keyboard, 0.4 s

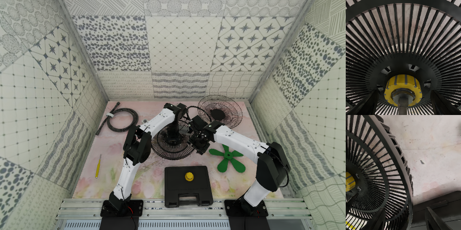R 122 765 385, -22 97 12, 77 25 -59, 54. L 6 797 476, 0 100 1, 2 1 -100, 74. Camera 875, 1 78 63, 100 -1 0

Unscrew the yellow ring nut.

R> x1
